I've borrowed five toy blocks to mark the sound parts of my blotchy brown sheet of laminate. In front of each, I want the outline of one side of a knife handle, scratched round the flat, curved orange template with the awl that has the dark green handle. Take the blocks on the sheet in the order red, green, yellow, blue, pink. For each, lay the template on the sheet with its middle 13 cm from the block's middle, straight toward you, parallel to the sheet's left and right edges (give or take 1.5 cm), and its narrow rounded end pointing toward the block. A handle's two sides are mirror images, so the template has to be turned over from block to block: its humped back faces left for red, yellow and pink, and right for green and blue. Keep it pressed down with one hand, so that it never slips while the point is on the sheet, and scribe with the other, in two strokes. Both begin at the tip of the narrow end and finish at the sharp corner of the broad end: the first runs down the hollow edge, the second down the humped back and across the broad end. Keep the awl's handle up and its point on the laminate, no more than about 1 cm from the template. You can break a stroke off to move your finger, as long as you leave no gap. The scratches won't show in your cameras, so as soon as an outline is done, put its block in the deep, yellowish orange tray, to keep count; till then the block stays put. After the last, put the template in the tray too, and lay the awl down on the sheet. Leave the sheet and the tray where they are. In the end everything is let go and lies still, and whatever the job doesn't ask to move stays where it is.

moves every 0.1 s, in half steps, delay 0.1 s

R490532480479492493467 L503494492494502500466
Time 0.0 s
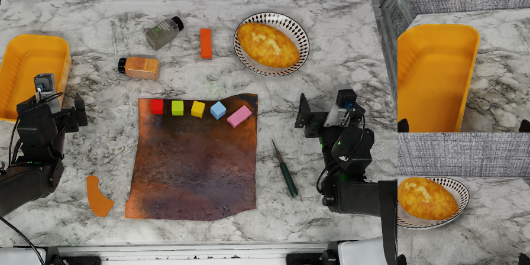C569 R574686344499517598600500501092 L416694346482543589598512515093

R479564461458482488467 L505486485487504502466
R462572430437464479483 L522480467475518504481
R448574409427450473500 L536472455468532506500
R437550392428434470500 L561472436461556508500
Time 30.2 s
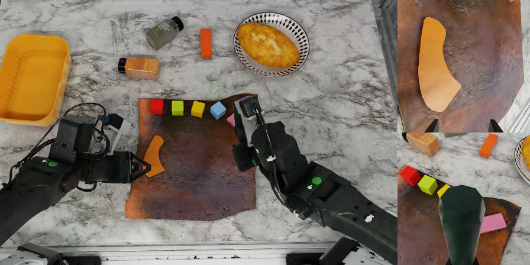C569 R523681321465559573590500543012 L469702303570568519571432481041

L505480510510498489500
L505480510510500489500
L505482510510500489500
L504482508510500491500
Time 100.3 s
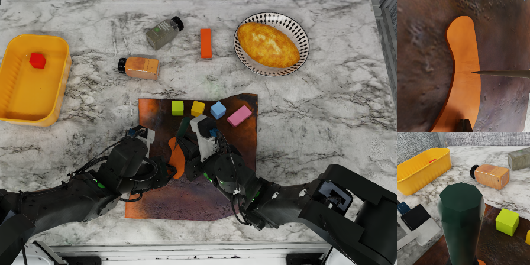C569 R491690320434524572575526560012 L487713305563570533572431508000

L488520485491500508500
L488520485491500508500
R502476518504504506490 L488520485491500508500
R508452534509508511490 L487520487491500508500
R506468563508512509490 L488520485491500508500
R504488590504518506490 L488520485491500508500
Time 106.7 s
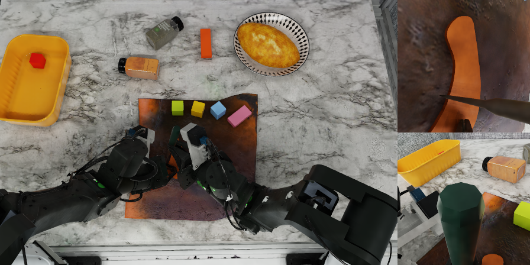C569 R486693316431525568573525564012 L487713305563570533572431508000

R492470506502498507490 L488520485491500508500
R506458502503500509490 L487520487493500508500
R518456496503500509490 L488520485493500508500
R538472500501504504490 L492514491494500504500
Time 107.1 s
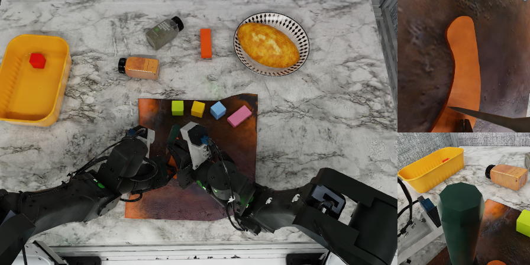C569 R486688316430520568571526565012 L487713305563570533572431508000

R556496508498508499490 L497506495497500501500
R573512520495514496490 L510478508506502496500
R583514522495516496490 L525448519513504487500
R549512504495508496490 L519438500505510491500
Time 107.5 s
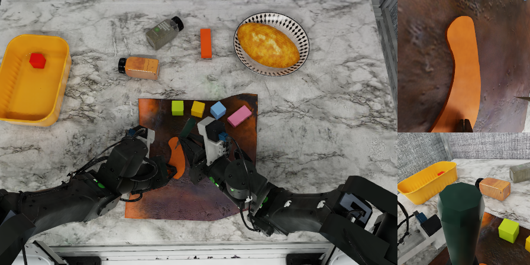C569 R493683317433516572573527562012 L487712305563570533572431508000

R511514487495496496490 L517428480498518493500
R492522480493492496490 L515422480487534489500
R492528478494492494490 L520418485479546482500
R498528482494494494490 L522412522480552472500
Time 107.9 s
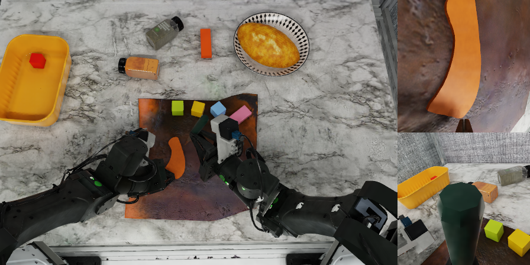C569 R499681318436515575576527559012 L486709301563574522575434508000

R499526483494494494490 L518414546480554466500
R499522483494494494490 L512440565484548465500
R500522481493494496490 L509458575489542463500
R503524473494492494490 L505468573498528470500
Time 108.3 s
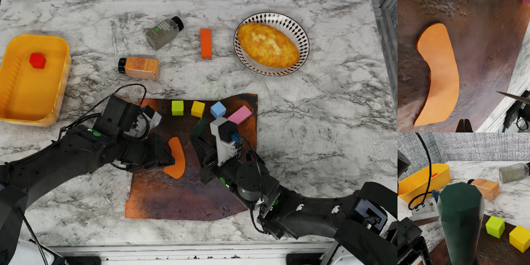C569 R499682317435516574575527560012 L486705309571571498571430507000

R504532468492492493490 L506470576504516474500
R506530470492492493490 L510458565515506480500
R503528473494492494490 L514452559520500484500
R503526480494494494490 L514450547520500484500
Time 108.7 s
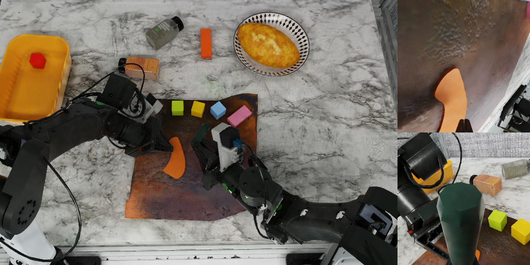C569 R500683314434517573574527561012 L485708317573567489568427508000

R501526479494494494490 L515450543520500484500
R501522484495494496490 L515450543520500484500
R501520485495496496490 L513452542518500483500
R501518490495496496490 L513452542518500483500
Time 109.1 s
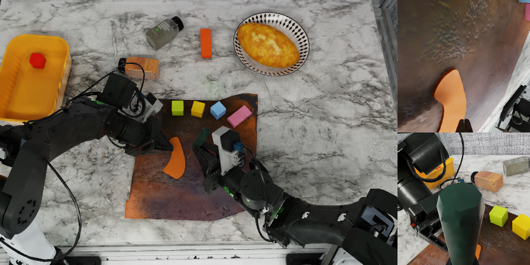C569 R500684312433518572574527562012 L485708317573567489568427508000

R499516489495496496490 L515452543518500483500
R499514491495496496490 L513456538518500485500
R499518491495496496490 L511466525514502490500
R501518492495496496490 L505478510508502494500
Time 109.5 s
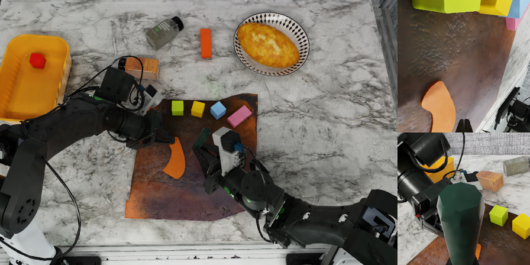C569 R500684312433518572574527562012 L486704321576564493565424504000

R500516494495498496490 L503484505506502496500
R499512496 L501488503
R499508497 L499490502
R500504500 L500494500
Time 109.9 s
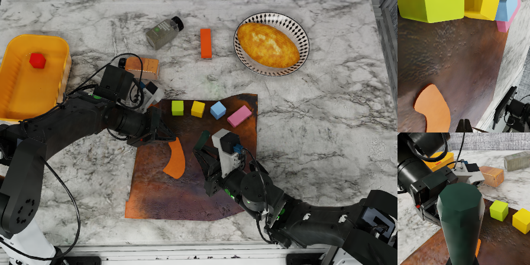C569 R500686311433521571574526562012 L487702322578562493563422502000

hold
hold
L499504497
L499504497
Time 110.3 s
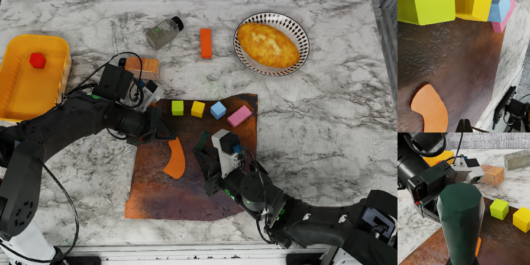C569 R500686311433521571574526562012 L487701322578562494562422501000

L499504497
L499504497
L499504497
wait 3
R475504513 L501520509504498499500
R450510523500498500490 L506534519511498497500
R435504529 L504554512507498498500
R439488526504496506490 L499572502499498502500
R446476522506496508490 L494576492489498507500
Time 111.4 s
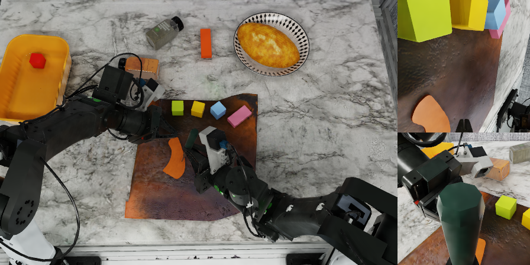C569 R494690314432525569574526563012 L488703324579561498561421496000

R451482521506496506490 L491568484487498508500
R456494519503498503490 L486556485487496513500
R459502516 L480554483486496516500
R473514510501498498490 L480554483486496516500
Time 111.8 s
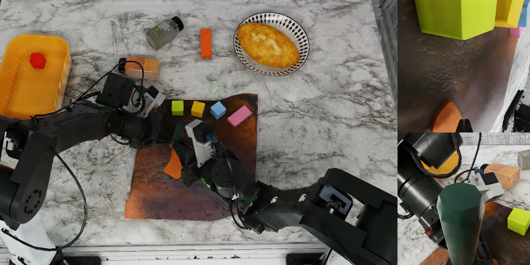C569 R487690317431523569573526563012 L487710323578562496562422499000

R483524507499498496490 L479554482486496516500
R501532498496498492490 L483546482487496513500
R509536492496500492490 L487540483488498511500
R511536491494500492490 L488534485489498509500
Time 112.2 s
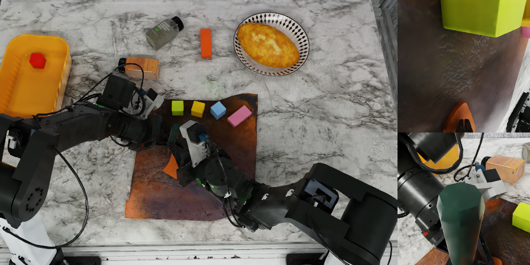C569 R486694317432526568573525563012 L486712323576564496564424501000

R511540491495500490490 L489532488489498507500
R510544489494498487490 L489532488489498507500
R511548487492498487490 L489532488489498507500
R504530480495496490490 L489532488489498507500
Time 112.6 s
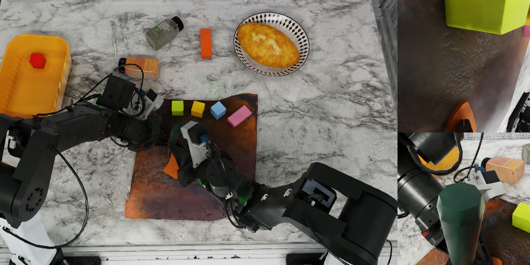C569 R486694317431524568573526564012 L486712322576565496565424501000

R499514472496494492490 L491530489491498508500
R492514466496490492490 L491530489491498508500
R488516460496488492490 L491528489492498510500
R480522464495488490490 L491526489494498511500
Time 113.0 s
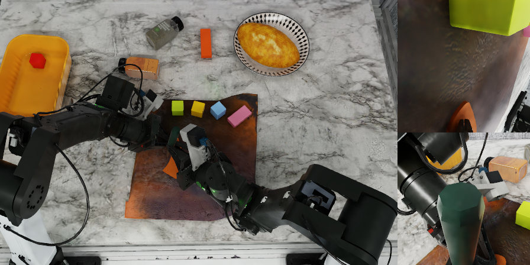C569 R485694315430524568572526565012 L486713322578563495563422502000

R473530468495488490490 L492526491494498511500
R477530469495488490490 L492526491494498511500
R480530472495490490490 L492526491494498511500
R492520472494492492490 L492526491494498511500
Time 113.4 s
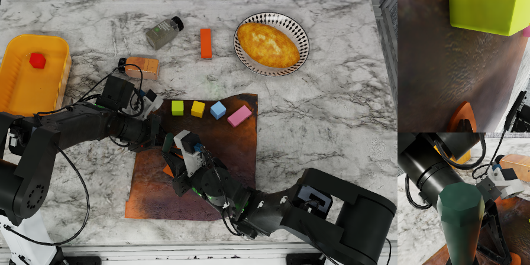C569 R482694312428524565569525567012 L486713322578563495563422502000

R503512472494492494490 L492526491494498511500
R501492485498494499490 L492526491494498511500
R496474499501496503490 L492526491494498511500
R506460500503500505490 L492526491494498511500
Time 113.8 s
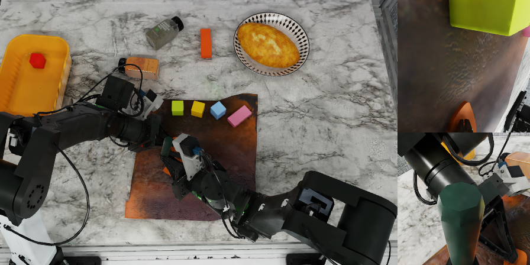C569 R482694310427525563568525569012 L486713322578563495563422502000

R519448500505502510490 L492526491494498511500
R533448503505504510490 L492526491494498511500
R544462506504506508490 L492526491494498511500
R571480522503514503490 L492526491494498511500
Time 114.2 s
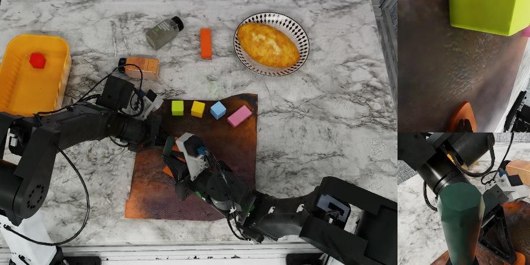C569 R484688309426522563567526569012 L486713322578563495563422502000

R595488532502520501490 L492526491494498511500
R585496562500526500490 L492526491494498511500
R560496585502528501490 L492526491494498511500
R525496601502526501490 L492526491494498511500
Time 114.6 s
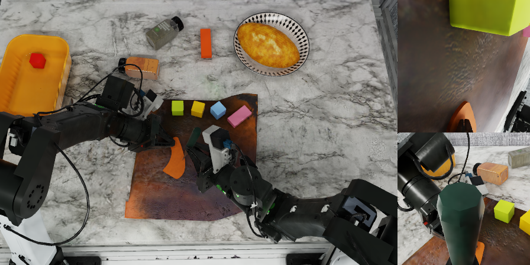C569 R498688315434523572575526561012 L486713322578563495563422502000

R502498606503522503490 L492526491494498511500
R470498595505514504490 L492526491494498511500
R448502586505508504490 L492526491494498511500
R427502560505500504490 L492526491494498511500
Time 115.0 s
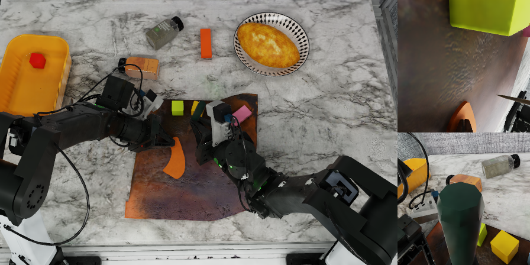C569 R498690331443523579581526552012 L486713322578563495563422502000

R420502543504496506490 L492526491494498511500
R458496505503494503490 L492526491494498511500
R493490477 L492526491494498511500
R512490470 L492526491494498511500
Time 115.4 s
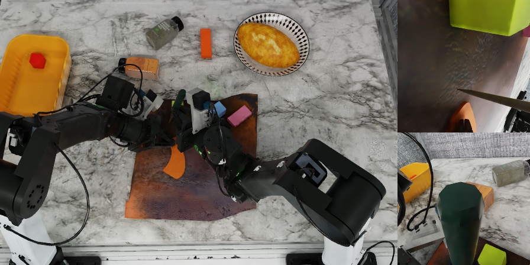C569 R488692337441521578580527554012 L486713322578563495563422502000

R511482474502498501490 L492526491494498511500
R503472486 L492526491494498511500
R501474490 L492526491494498511500
R503480492 L492526491494498511500
